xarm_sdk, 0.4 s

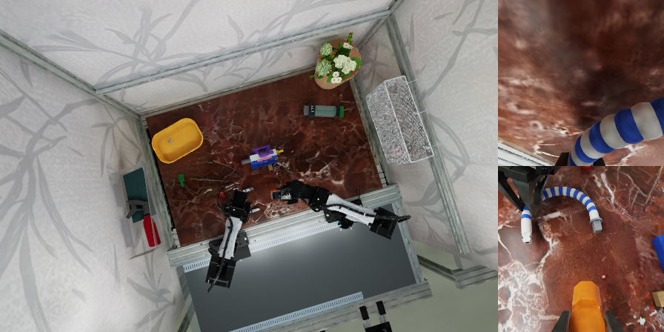R 188 1 117, 16 66 -73, 98 -18 6, 25. L 132 171 31, -16 -25 -96, 88 -48 -2, 15. Camera 285 116 1378, 5 -1 -100, -27 -96 0
right.set_servo_cartesian([187.6, 0.7, 117.2, 175.7, -42.7, 82.6])
right.set_gripper_position(230)
left.set_servo_cartesian([131.8, 171.3, 31.0, -179.0, 17.2, 61.5])
left.set_gripper_position(134)

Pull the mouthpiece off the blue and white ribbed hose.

right.set_servo_cartesian([196.0, -48.3, 83.0, 178.4, -19.8, 82.9])
right.set_gripper_position(130)
left.set_servo_cartesian([141.4, 169.9, 29.7, -181.5, 15.7, 64.4])
left.set_gripper_position(0)
